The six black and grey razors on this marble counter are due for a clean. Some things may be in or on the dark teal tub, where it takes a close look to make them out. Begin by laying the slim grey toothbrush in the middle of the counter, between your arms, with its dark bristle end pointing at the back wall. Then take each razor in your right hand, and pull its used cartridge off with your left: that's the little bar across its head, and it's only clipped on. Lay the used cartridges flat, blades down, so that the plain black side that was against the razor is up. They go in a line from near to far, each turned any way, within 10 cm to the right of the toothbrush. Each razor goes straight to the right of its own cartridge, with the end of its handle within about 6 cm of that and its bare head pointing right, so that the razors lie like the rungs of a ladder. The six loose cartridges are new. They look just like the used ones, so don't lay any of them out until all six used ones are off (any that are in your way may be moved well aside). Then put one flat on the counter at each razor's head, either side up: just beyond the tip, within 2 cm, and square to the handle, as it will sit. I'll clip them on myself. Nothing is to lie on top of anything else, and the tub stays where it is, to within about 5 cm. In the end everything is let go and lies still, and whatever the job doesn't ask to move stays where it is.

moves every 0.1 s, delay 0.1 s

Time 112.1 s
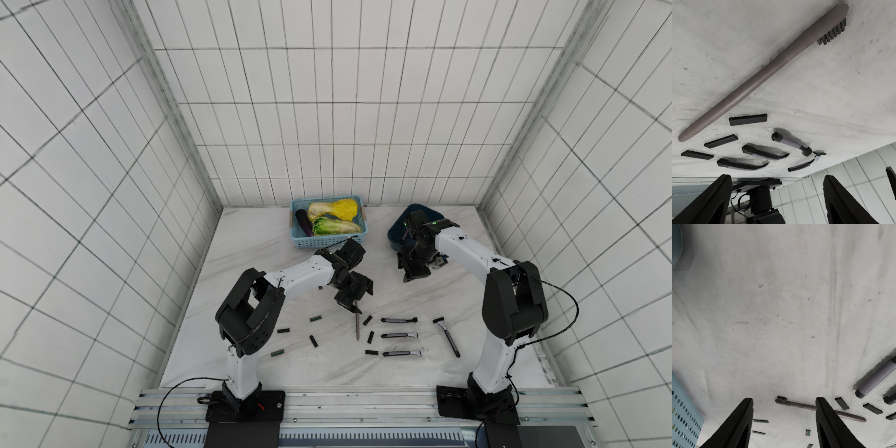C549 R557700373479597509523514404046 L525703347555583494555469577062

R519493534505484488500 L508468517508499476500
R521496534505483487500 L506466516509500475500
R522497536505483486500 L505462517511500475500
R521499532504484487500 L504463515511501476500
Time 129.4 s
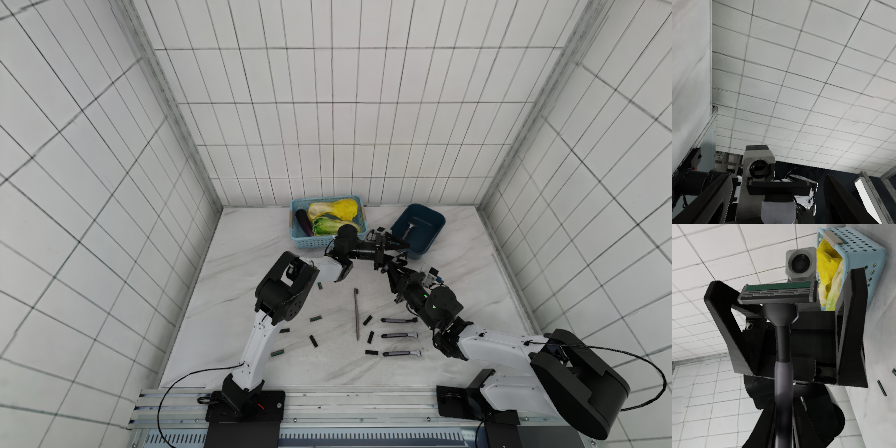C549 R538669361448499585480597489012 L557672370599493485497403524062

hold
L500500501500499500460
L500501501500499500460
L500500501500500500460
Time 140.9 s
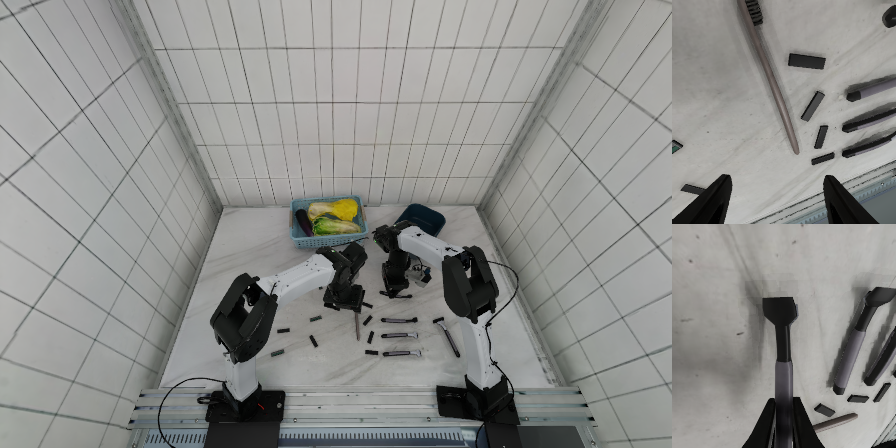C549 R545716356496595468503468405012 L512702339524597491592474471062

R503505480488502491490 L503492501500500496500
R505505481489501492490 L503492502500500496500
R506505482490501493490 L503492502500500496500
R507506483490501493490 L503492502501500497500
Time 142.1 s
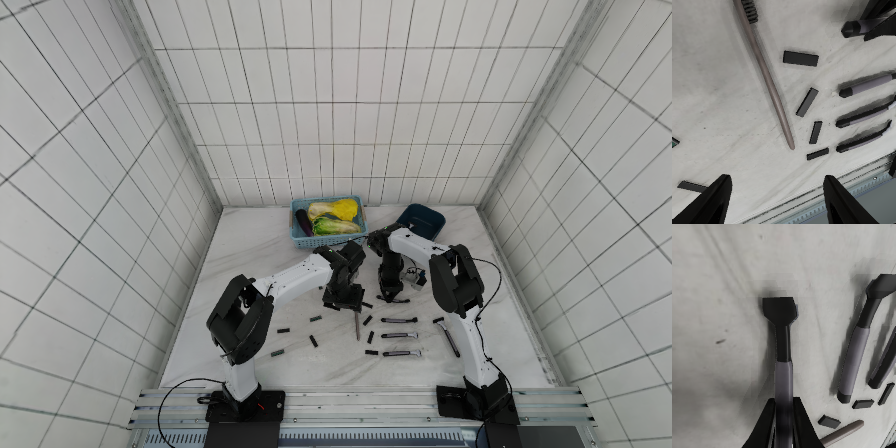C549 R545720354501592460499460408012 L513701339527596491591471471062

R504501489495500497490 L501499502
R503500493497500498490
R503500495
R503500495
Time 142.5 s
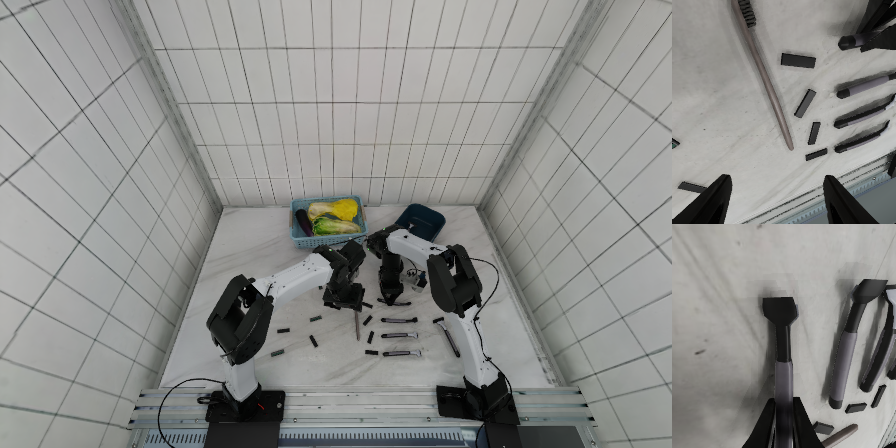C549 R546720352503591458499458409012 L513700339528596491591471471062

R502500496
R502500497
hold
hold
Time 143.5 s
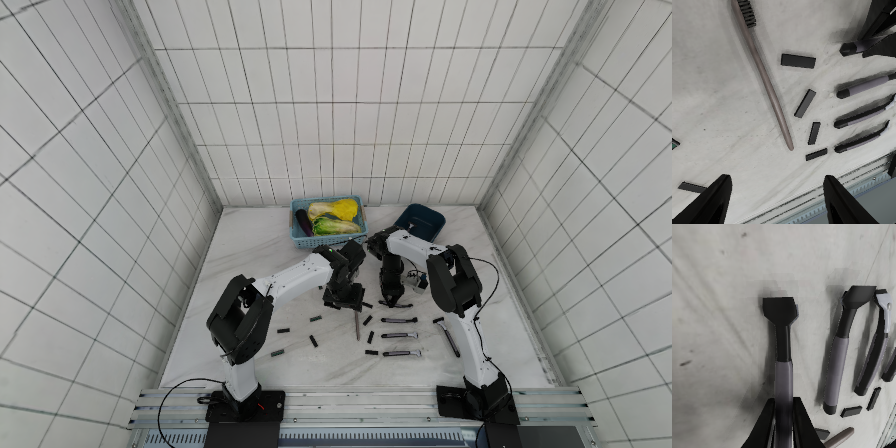C549 R546720351504590456498456410023 L513700339528596491591471471062

hold
hold
hold
R500497503502500501500
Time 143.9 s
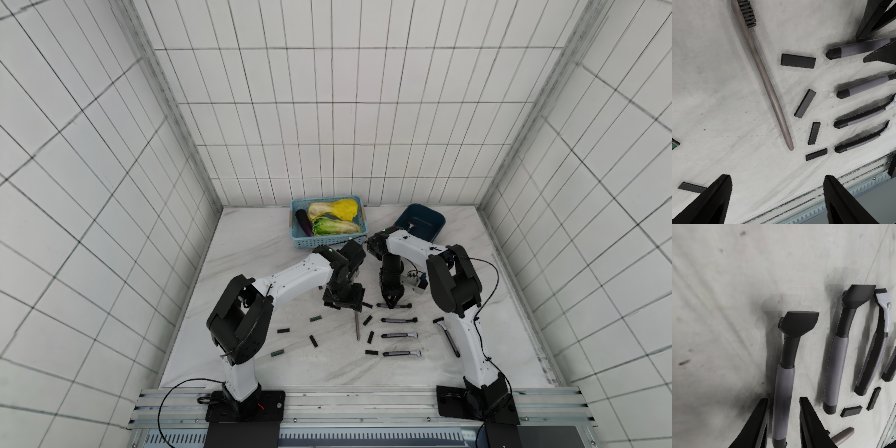C549 R546720351504590456497456410023 L513700339528596491591471471062

R499494505503500502500
R501487507505499504500
R502480509507498506500
R508471509509494509524
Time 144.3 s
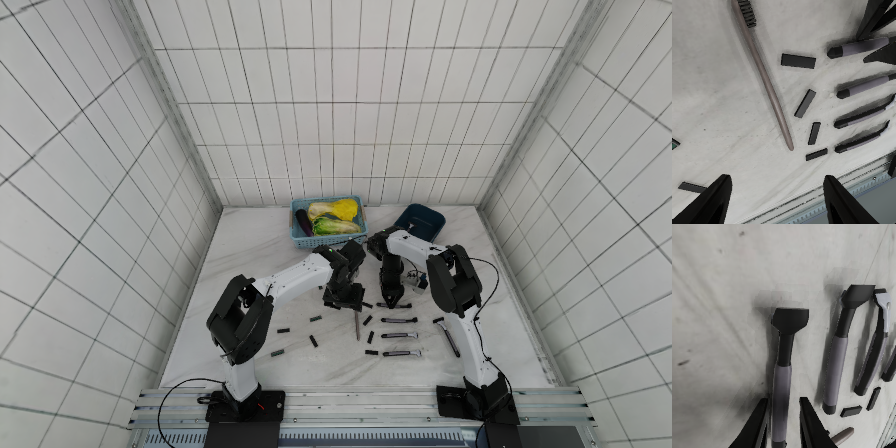C549 R546719351504590456498456410023 L513700340528596492591471471062

R512464509511490512523
R519464506512485514513
R524466503512481514500
R526471499512477514500 L506499502498500499500
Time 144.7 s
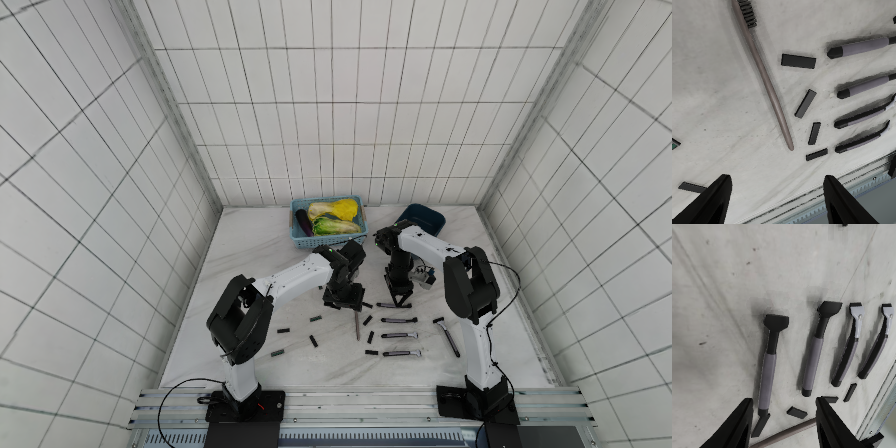C549 R550710350499593463509463408046 L513700340528596492591471471062

R526473498512475514500 L511497503497499498500
R525476497513474513500 L524494506493498496500
R525478497513474513500 L533493505489497494500
R517485501512480510500 L527496500489497495500
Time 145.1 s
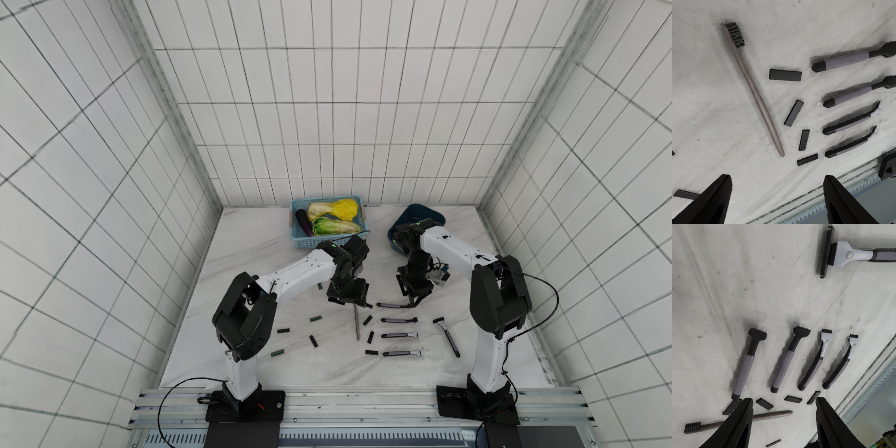C549 R560701345494595470534473410046 L519697344532594491590467472062

R515488502511481508500 L529497497487496495500
R514490501511482507500 L532496495484495495500
R516490499511482507500 L539494498483495494500
R520487497514480508500 L542495495481495494500
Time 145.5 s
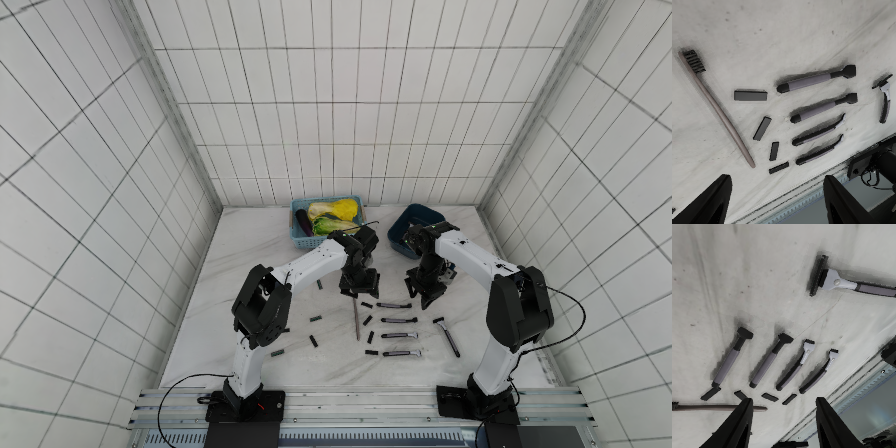C549 R564699342492596473548480414046 L528696348538592486589460477062

R522485495516477509500 L541496490479495494500
R523487492517475508500 L533498488481496495500
R522489491517473507500 L525500486483496497500
R521493491517472506500 L512501484486497499500
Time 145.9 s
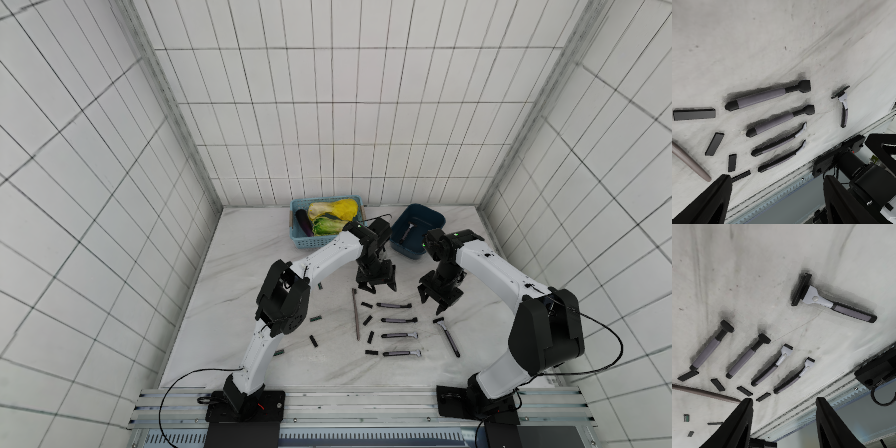C549 R572694335489598482566494425046 L541694350546586476586450486062

R520495491517472505500 L507501486490498500500
R520497491518472505500 L503502486492499501500
R519498491518472504500 L502503488493500501500
R518501492518472503500 L503503489494500501500
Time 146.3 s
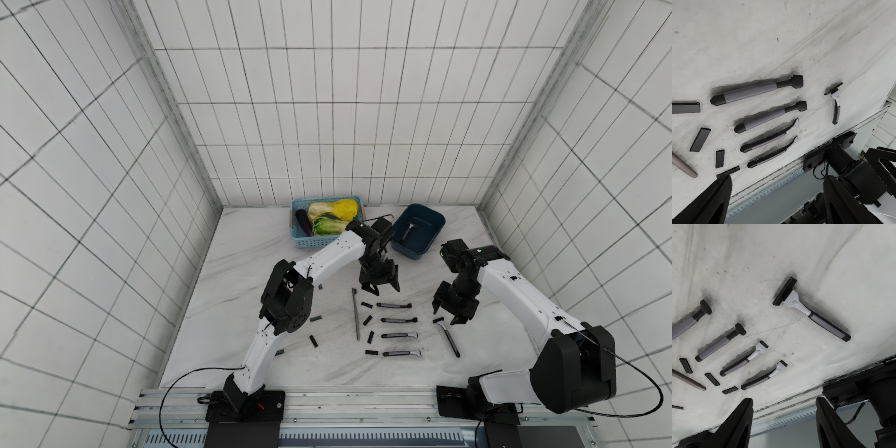C549 R577694328487599489580503440046 L542693349546584473586450489062

R516503493518471501500 L503503490494500501500
R515505493518471500500 L502504491495500501500
R514506493519471500500 L501503494497500501500
R514508495519472499500 L500501497
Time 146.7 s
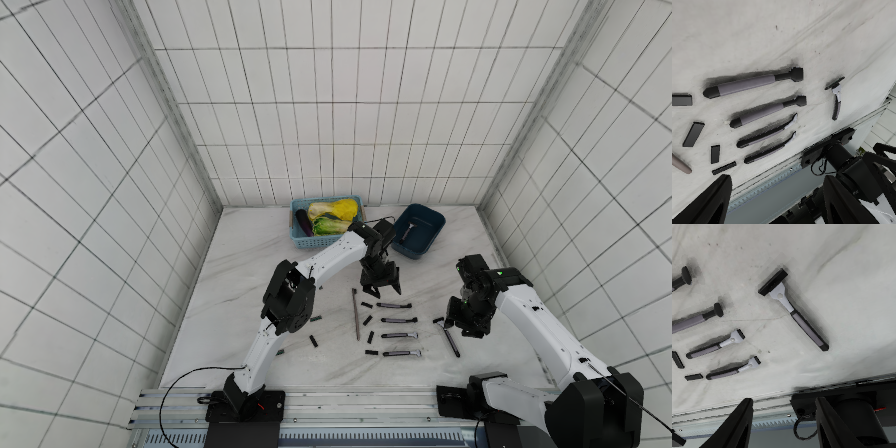C549 R583696319487599498593511465046 L543694347546583469586450492062

R513509495519472498500
R512511497518471496500
R511512498518471495500
R510513501518473495500
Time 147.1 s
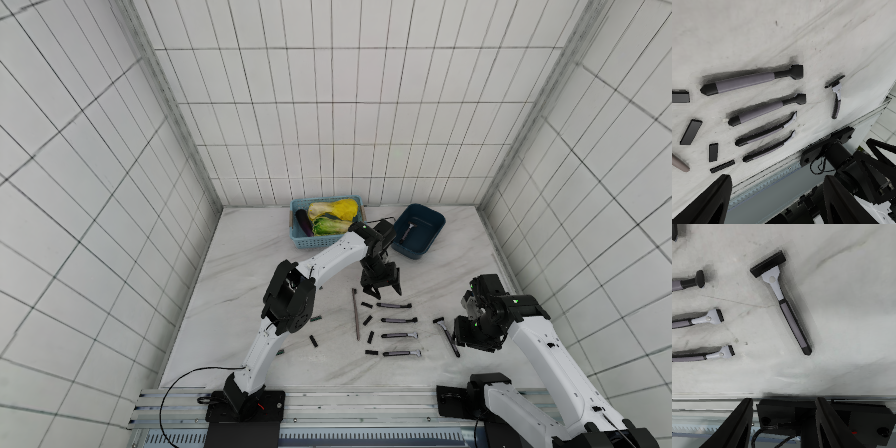C549 R587700312488599507599512489046 L543694347546583469586450492062

R509512503517476495500
R507509506515479495500
R504503511512484496500
R504502513511487497500
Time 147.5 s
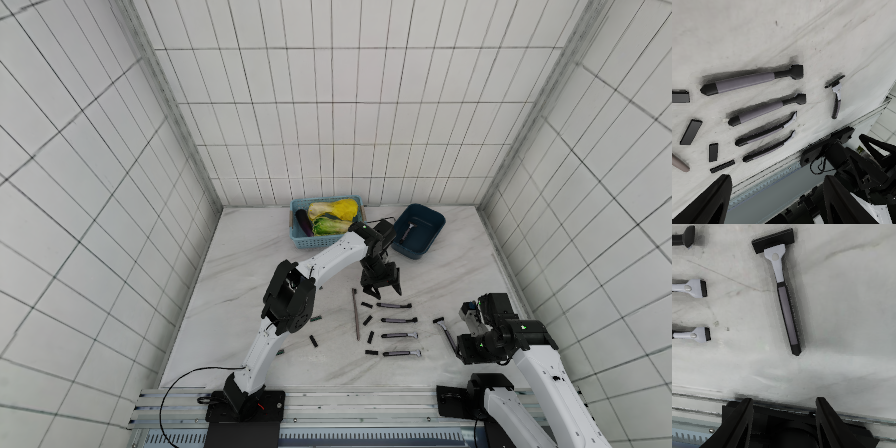C549 R589705308490599514599509509046 L543694347546583469586450492062

R504502513511489497500
R504504512511489497500
R503503511511489497500
R503501513510492497500
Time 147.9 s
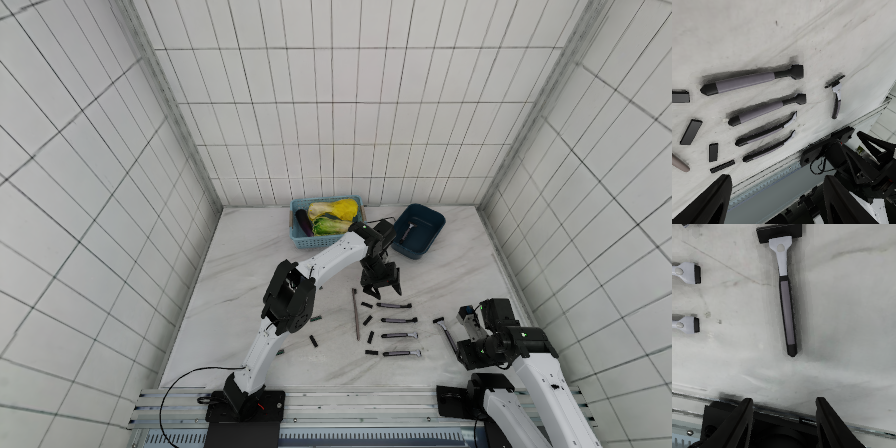C549 R591708307492598516598505518046 L543694347546583469586450492062

R503500513511492497500
R503500513511492497500
R502499514510494498500
R502498514508496499500
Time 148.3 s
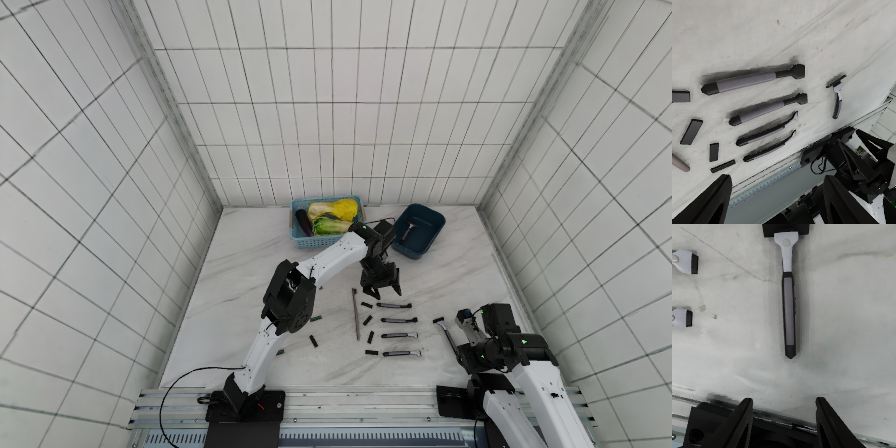C549 R591709307493598520597502524046 L543694346546583469586450492062

R501497513507497499500
R501497512506497499500
R501497511506498500500
R501497511506498500500
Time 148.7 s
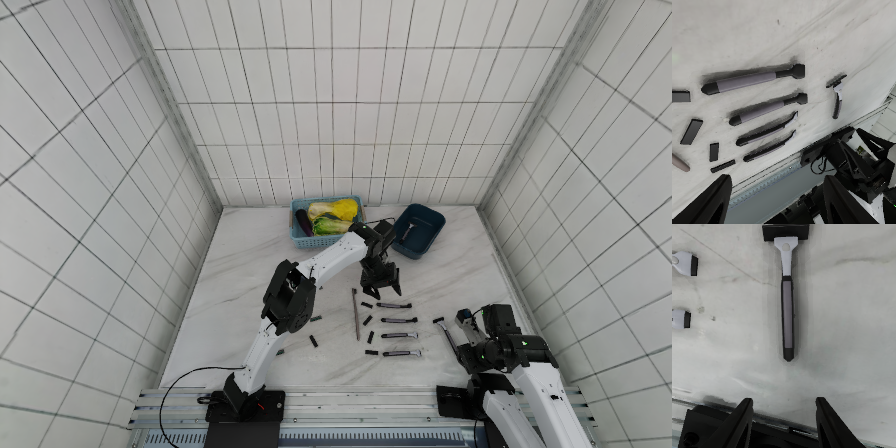C549 R591709307493598520597502525046 L543694346546583469586450492062

R501497511505498500500
R499497509505498500500
R499497507503499500500
R499498504
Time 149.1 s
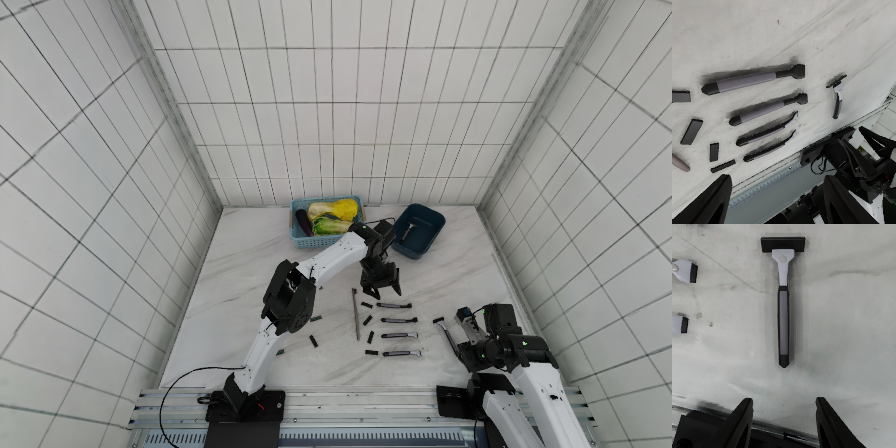C549 R592709310494597524596500526046 L543694347546583469586450492062

R499499502
hold
hold
hold
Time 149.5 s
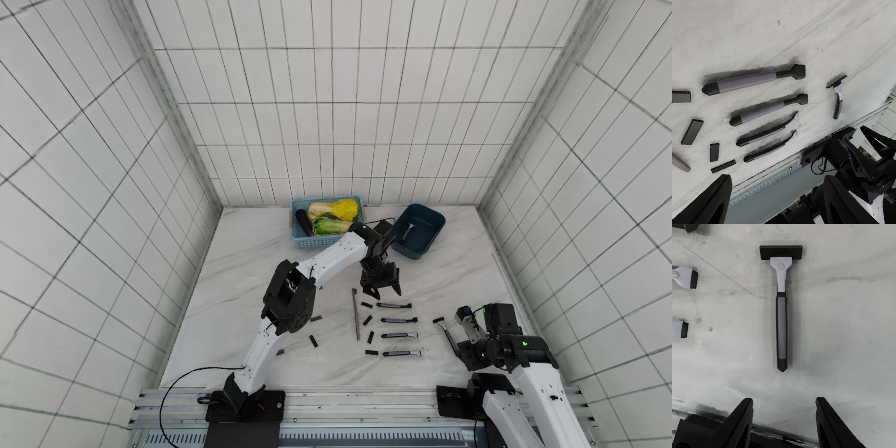C549 R592708310494597525596500527046 L543694347545584469586450492062

hold
R499503501
R499506503
R498514506500500501484
R498522508500500500484
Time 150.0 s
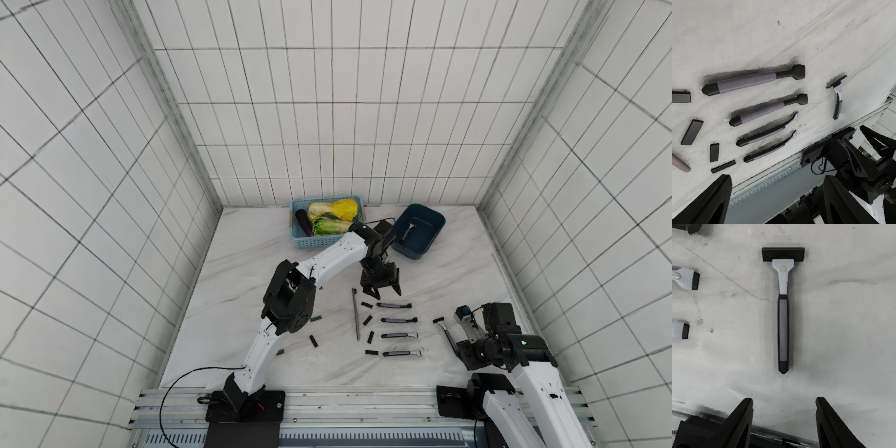C549 R592710311493597525596500527039 L543694347546584469586450492062

R498518506500500500491
R498516508
R500513509
R500515507
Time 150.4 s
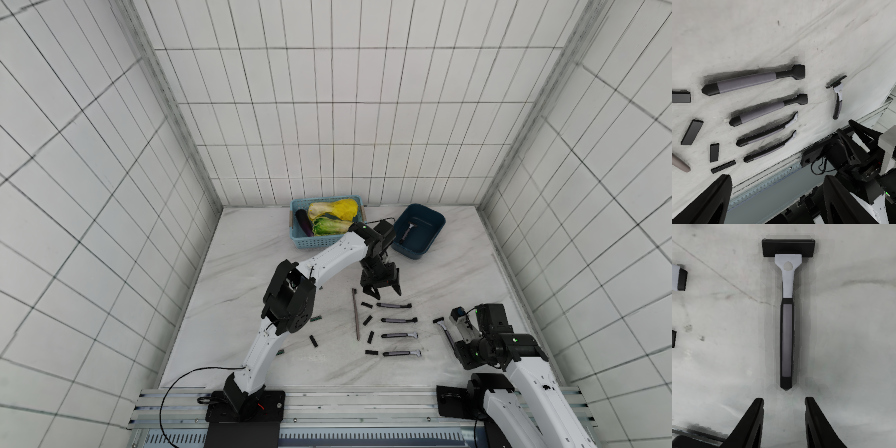C549 R591715312492597524596501528031 L543694347546584469586450492062

R500513505
R501508505
R502507504
R502508503
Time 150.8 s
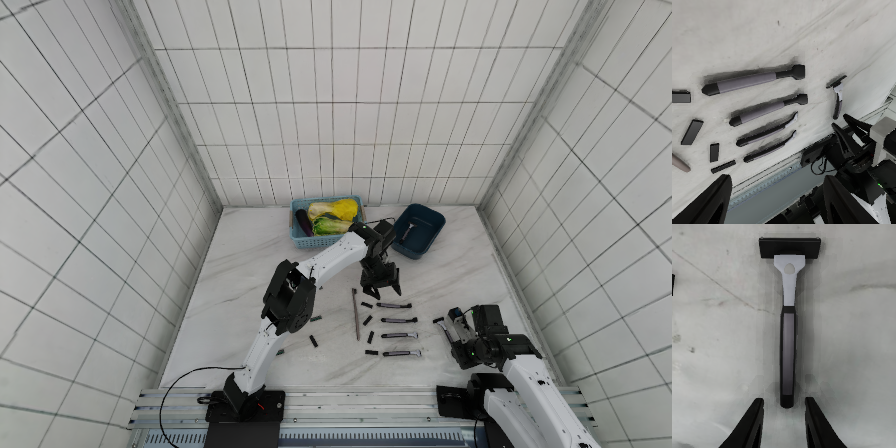C549 R590718314492597524596501528031 L543694347546584469586450492062

R502511501
R502509501
R502507501
R502506501
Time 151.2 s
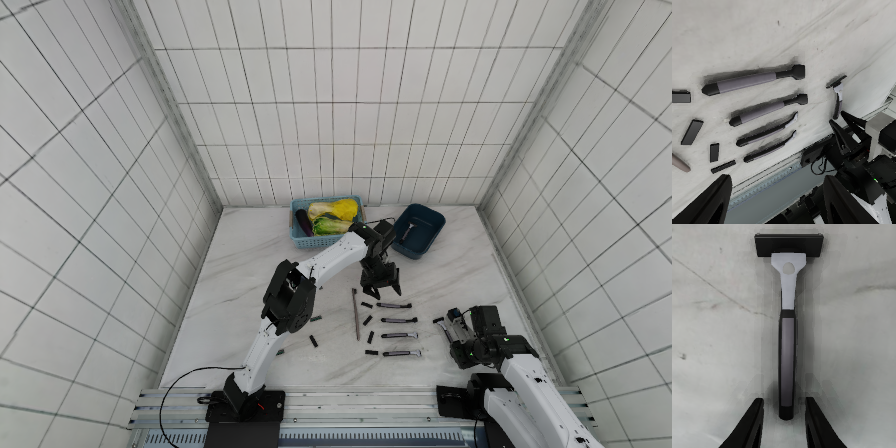C549 R590720314492597524596501528031 L543694347546584469586450492062

R502505500
R502505499
R502503499
R502503499
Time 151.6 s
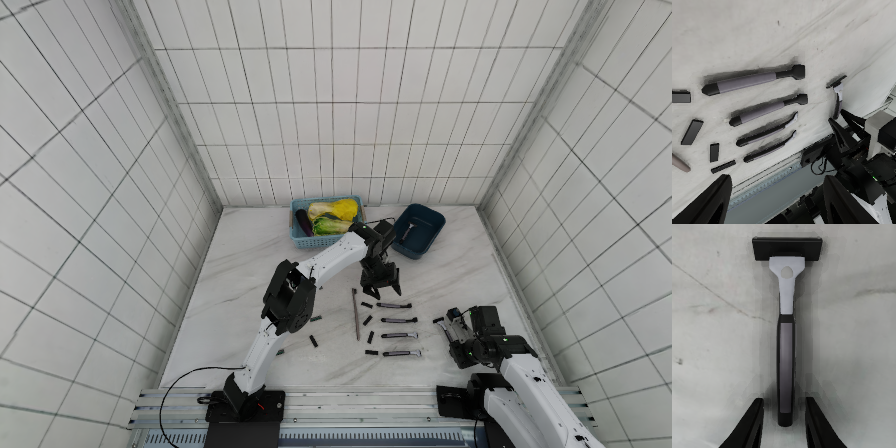C549 R590721315492596525596501528031 L543694347546584469586450492062

R502503498
R502503498
R502503498
R501502499
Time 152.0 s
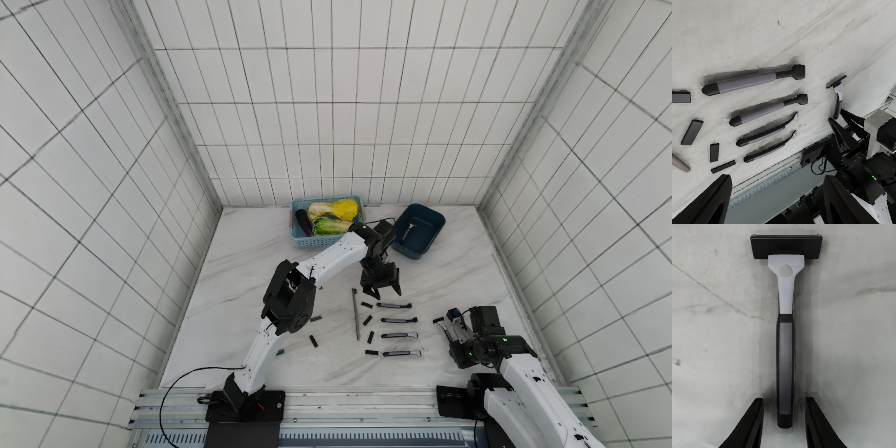C549 R590722314492597524596501528031 L543694347546584469586450492062

hold
hold
hold
hold
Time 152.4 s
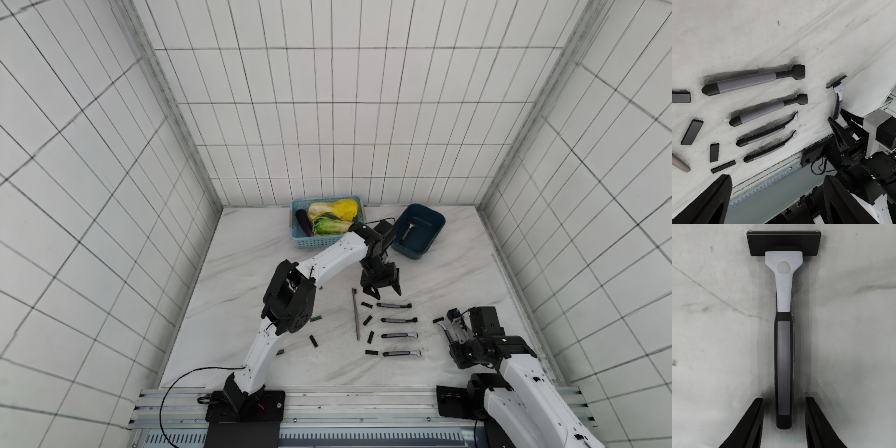C549 R590722314493597525596500527031 L543694347546584469586450492062

R500500499500499500470
R500500499500499500470
R500500499500499500488
R500500499500499500489
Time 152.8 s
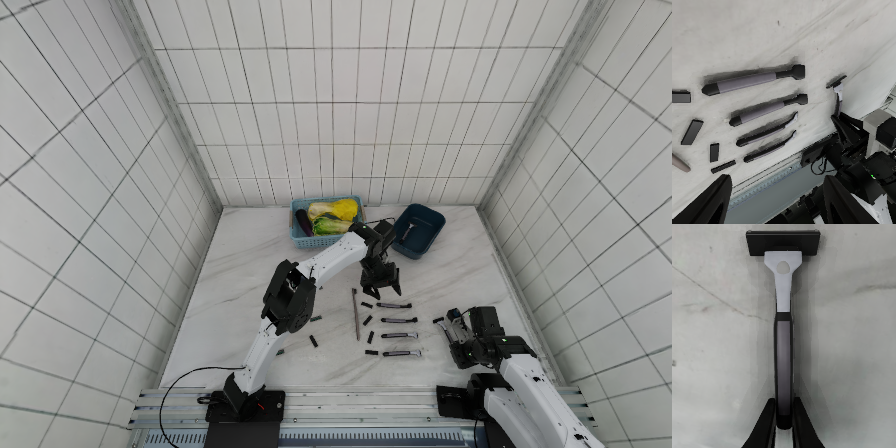C549 R590722314493597525596500527012 L543694347546584469586450492062

R500500499500499500489
R500497499 L501500499500500499500
R500493499 L501501499
R496487497497500500490 L502502497500500497500
R492480495495501501490 L503501496501500496500
R487473490492504500490 L504498495502499495500
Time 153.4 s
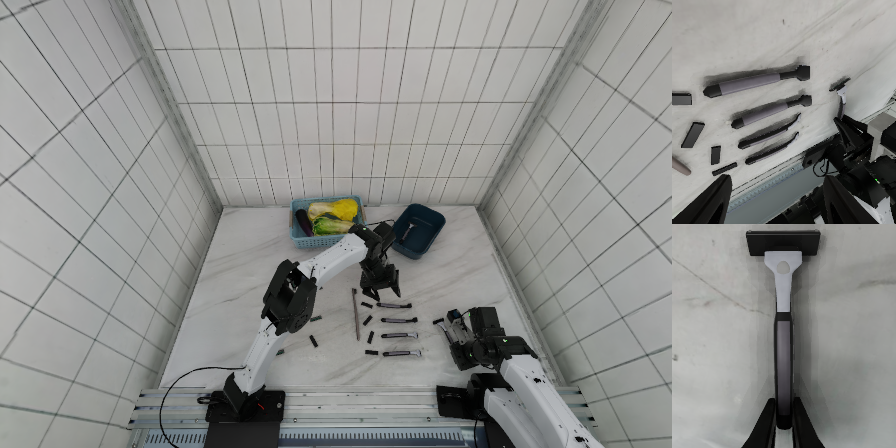C549 R590721313493597523596500528012 L542697346545584468587451492062

R484470486489508499490 L506493496502499494500
R484472480486511496490 L506489499503500494500
R486474476485515492490 L506489502502500494500
R490474477488518488490 L504491501501500496500
